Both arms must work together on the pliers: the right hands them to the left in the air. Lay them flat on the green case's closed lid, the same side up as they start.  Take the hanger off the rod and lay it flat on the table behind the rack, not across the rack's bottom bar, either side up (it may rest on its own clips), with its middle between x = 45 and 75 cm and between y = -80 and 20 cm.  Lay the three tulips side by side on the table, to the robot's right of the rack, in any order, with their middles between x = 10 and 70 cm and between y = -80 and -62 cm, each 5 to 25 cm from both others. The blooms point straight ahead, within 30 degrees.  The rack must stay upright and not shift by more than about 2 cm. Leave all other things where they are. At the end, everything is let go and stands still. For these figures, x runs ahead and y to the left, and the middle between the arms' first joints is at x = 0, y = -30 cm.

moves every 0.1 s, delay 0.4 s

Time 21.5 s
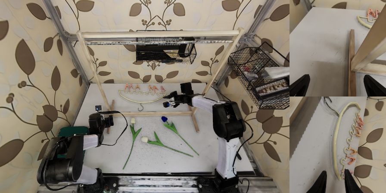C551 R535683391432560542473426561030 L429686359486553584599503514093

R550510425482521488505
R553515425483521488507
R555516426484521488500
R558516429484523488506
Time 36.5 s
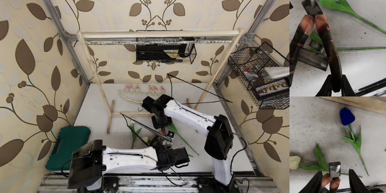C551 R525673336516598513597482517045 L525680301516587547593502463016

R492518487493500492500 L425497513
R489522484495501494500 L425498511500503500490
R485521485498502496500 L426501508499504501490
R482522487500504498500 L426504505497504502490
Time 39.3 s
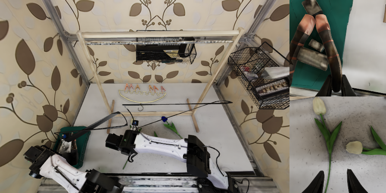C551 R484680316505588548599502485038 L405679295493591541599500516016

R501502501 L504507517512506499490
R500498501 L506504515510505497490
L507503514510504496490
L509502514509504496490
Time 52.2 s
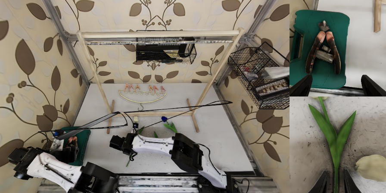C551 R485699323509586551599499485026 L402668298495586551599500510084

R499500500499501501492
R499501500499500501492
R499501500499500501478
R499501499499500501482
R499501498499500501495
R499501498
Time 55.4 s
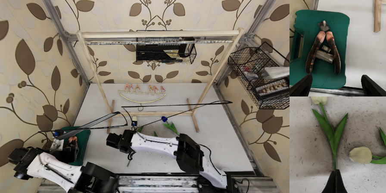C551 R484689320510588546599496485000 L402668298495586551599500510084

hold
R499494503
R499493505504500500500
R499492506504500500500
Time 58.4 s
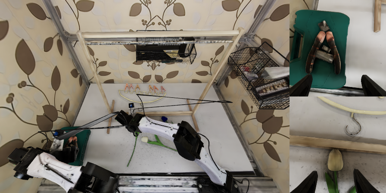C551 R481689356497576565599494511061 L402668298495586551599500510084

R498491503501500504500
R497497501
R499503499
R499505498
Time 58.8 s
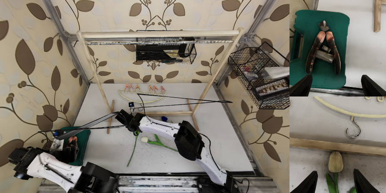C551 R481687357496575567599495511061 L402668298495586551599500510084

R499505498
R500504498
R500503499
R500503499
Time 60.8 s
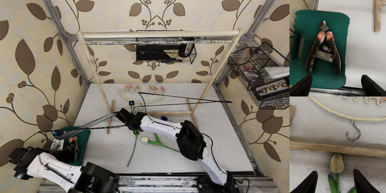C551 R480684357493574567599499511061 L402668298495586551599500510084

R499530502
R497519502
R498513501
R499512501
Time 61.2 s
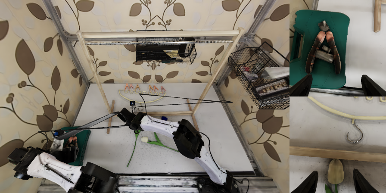C551 R481691361494574567600499510058 L402668298495586551599500510084

R500513500
R501513500
R501513500
R501513500
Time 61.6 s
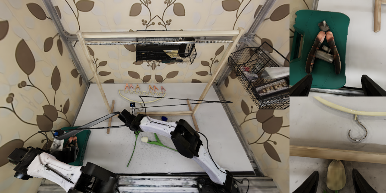C551 R480694362493573568599500510057 L402668298495586551599500510084

R502513499
R502509499
R501504500
hold
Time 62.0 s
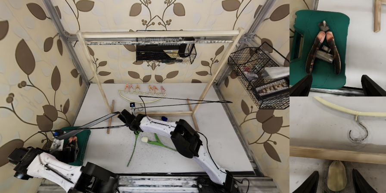C551 R480694362493573568599500510057 L402668298495586551599500510084

R499498501
hold
hold
hold
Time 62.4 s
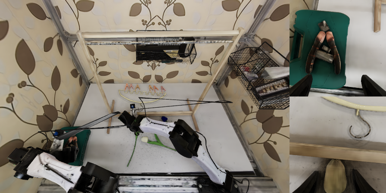C551 R481698361494574567599498511057 L402668298495586551599500510084

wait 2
R500499499500500500490
R500500498500500500490
R500500498500500500469
R500500499500500500473
R500500499500500500486
R500500498500500500490
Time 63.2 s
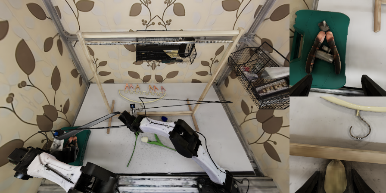C551 R481698362494574567599498511050 L402668298495586551599500510084

R500500499500500500490
R500500499500500500490
hold
hold
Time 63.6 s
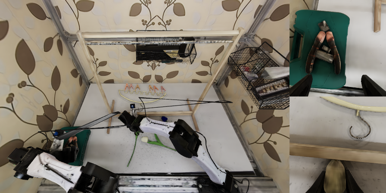C551 R481698362494574567599498511031 L402668298495586551599500510084

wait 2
R500494496
R500488493
R501479489
R502469486
R502464484
R500460485
R499461490502501503490
R500466495503501503490
R500472498503501503490
R500476498503501502490
R500477498503501502490
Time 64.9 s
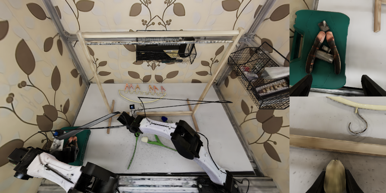C551 R481694357495576565599496512031 L402668298495586551599500510084

R500477499503502502490
R500477499503502502490
R499478499503501503490
R498482500502501503490
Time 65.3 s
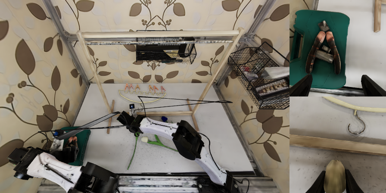C551 R481693357495575565599497512031 L402668298495586551599500510084

R499490501
hold
R500504501
R499503501
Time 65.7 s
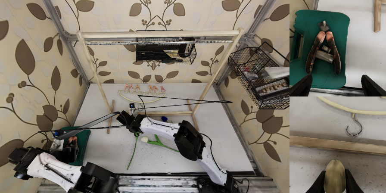C551 R481689356495575566599497512031 L402668298495586551599500510084

R499503501
R499503501
R499503501
R499503501
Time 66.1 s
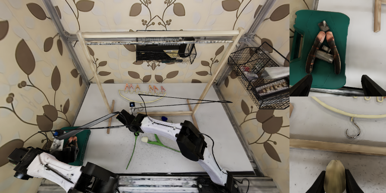C551 R481686356493574567599499511031 L402668298495586551599500510084

R500504501
R500504501
R500505500
R500505500
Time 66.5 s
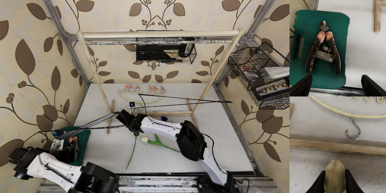C551 R481686356493574567599499511031 L402668298495586551599500510084

R507505499500501499490
R514504498500502499490
R534503496500506499490
R551495494500510500490
R565480495502514503490
R570468500505516506490
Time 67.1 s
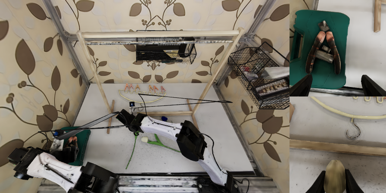C551 R481686356494574567599499511031 L402668298495586551599500510084

R574469500506518506490
R574476498506518505490
R575483496505516504490
R576487495504515503490
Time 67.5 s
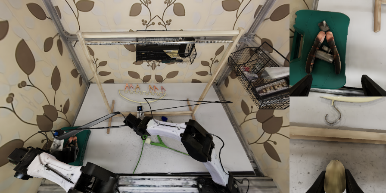C551 R497691352503577564600493503031 L402668298495586551599500510084

R577487496504513503490
R575486497504511503490
R575488497504508502490
R574491497503504502490
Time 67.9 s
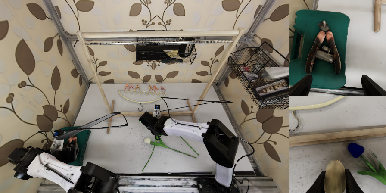C551 R521685350512575565599495486031 L402668298495586551599500510084

R572494497
R569496497501497501490
R566497498501495501490
R564498498501493501490
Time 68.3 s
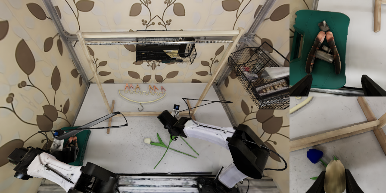C551 R548682348521574564596497472031 L402668298495586551599500510084

R562498499501491501490
R559498499501490501490
R552499506502486501490
R546502512502483500490
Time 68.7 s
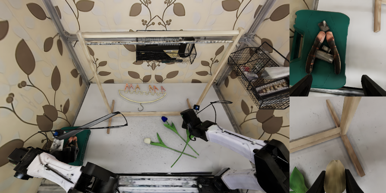C551 R574681347525574563594498465031 L402668298495586551599500510084

R536505525502477500490
R528507536502472500490
R516507549503467501490
R508500559507465501490
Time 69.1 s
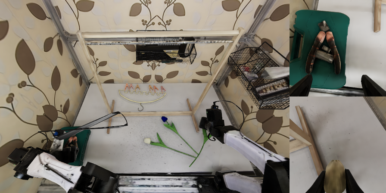C551 R599681346525575561593499464031 L402668298495586551599500510084

R502498560509466501490
R501501555508468500490
R498508540507475500490
R496514527506481500490
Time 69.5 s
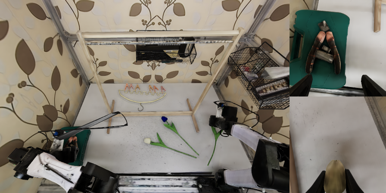C551 R613687354513579560598499479031 L402668298495586551599500510084

R493516514505487501490
R495515510505491501490
R497507509506493501490
R498502508506495501490
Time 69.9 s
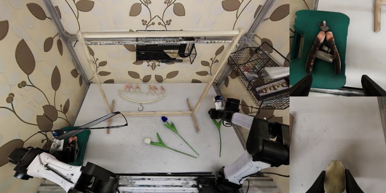C551 R616690369499577564600501501031 L402668298495586551599500510084

R497499505505495501490
R497498504504496501490
R496499502504496501490
R496499502503496501490
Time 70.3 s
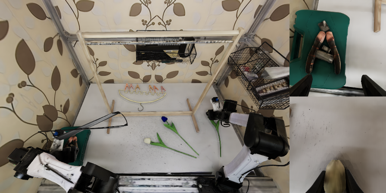C551 R615697372494577564600501508031 L402668298495586551599500510084

R496499501503496501490
R496500500502496502490
R497501500502497502490
R497502499
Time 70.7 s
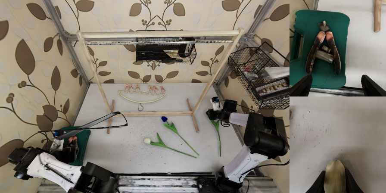C551 R615697373494576565600500509031 L402668298495586551599500510084

R498503498
R498502498
R499502498
hold
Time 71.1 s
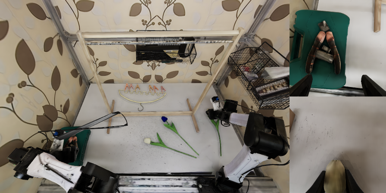C551 R615696374492574567599501511031 L402668298495586551599500510084

hold
hold
hold
hold
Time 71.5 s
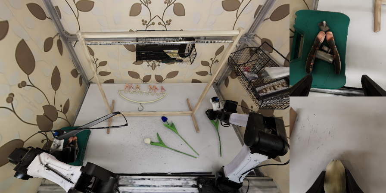C551 R614696373490574567599502512031 L402668298495586551599500510084

R501500500500500499526
R501500500500500499526
R501500500500500500518
hold
hold
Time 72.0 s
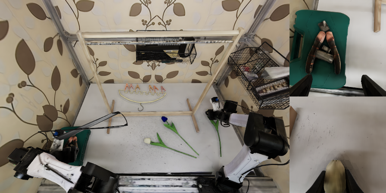C551 R614697373490574567599502512035 L402668298495586551599500510084

hold
R499494497
R499489493
R498474483
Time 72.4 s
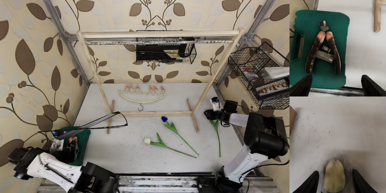C551 R614697373491574567599502512056 L402668298495586551599500510084

R497458475
R490448466
R483450460
R468470447
R457486439496499502500
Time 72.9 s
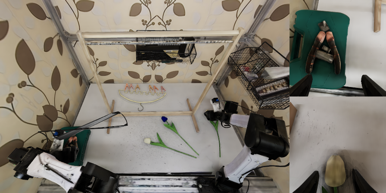C551 R614695370491575566599502512056 L402668298495586551599500510084

R450494434496499502500
R448494435496500501500
R447494440496499500500
R445496444495497500500
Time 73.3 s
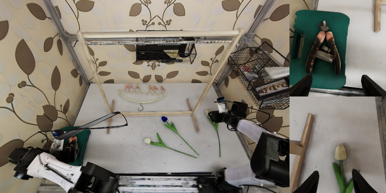C551 R610680358492572569599499512056 L402668298495586551599500510084

R443504455490491499492
R445510463487487497492
R448513477485484495489
R450510488486481494493
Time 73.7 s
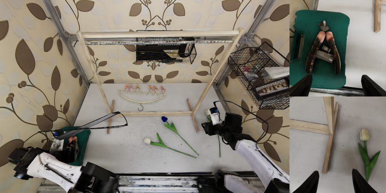C551 R594677341488572569598499518056 L402668298495586551599500510084

R458502498490483495493
R463497502494485497500
R473494501497488498500
R479493501498490498500
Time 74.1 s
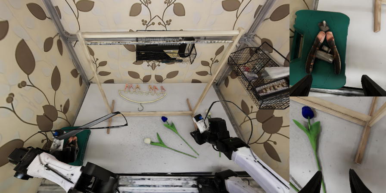C551 R570680328475580555591500541044 L402668298495586551599500510084

R486493500499493499500
R490493500500495500500
R493492499500497500500
R494492500
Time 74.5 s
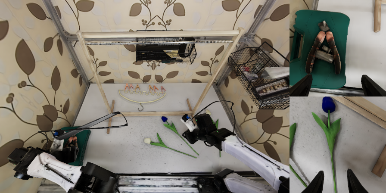C551 R559683328471586543584501555039 L402668298495586551599500510084

R494492500
R495492500
R496492500
R497493500
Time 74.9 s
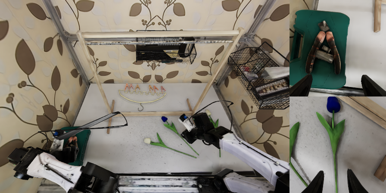C551 R558683328471587541582501558039 L402668298495586551599500510084

R498495500
R499497499
R500498499
R500498500
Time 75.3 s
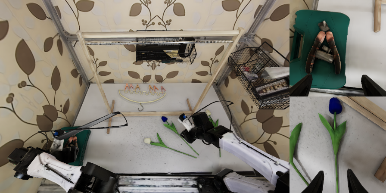C551 R556682328470587540581501559039 L402668298495586551599500510084

R500498501
R500498501
hold
hold
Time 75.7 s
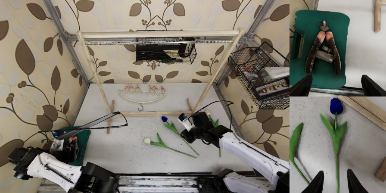C551 R556682328470587540581501559039 L402668298495586551599500510084

hold
hold
hold
R498504504
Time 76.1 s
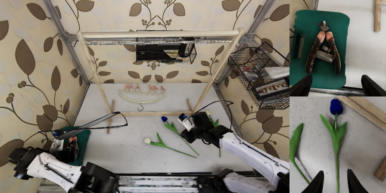C551 R556682328470587540581501559039 L402668298495586551599500510084

R495508507
R490519515501499500500
R485531521
R487537519500498500495
R490536515501499501495
R495529508
R497525504
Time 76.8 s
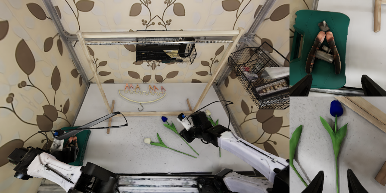C551 R555684330470587540580501560039 L402668298495586551599500510084

R499519501
R499515500
R500512498
R501512497
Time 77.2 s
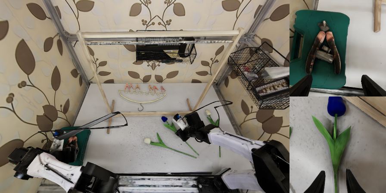C551 R552693334469587539580501560035 L402668298495586551599500510084

R502512495
R502513493497500498500
R503513493497500498500
R503513493497500498500
